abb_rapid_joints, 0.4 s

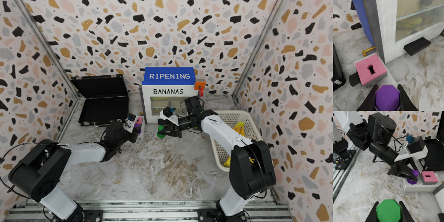R joints 18 99 74 -34 -63 -51, 318 -45 205, -5 92 -39, 100 2 -7, 29. L joints -27 101 42 32 2 3, 406 89 95, 78 -45 -44, -51 -86 -2, 29. Camera -60 -57 795, 64 -2 -77, -1 -100 1
T_ROB_R: MoveAbsJ [18.5,98.7,74.1,-34.2,-62.9,-50.5], vmax, fine, tool0;
T_ROB_R: g_MoveTo 28.9;
T_ROB_L: MoveAbsJ [-27.0,100.6,41.7,32.3,2.1,2.7], vmax, fine, tool0;
T_ROB_L: g_MoveTo 28.9;

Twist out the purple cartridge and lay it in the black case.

T_ROB_R: g_MoveTo 0.0;
T_ROB_L: MoveAbsJ [-36.8,101.9,44.2,28.2,-25.8,-12.7], vmax, fine, tool0;
T_ROB_L: g_MoveTo 0.0;
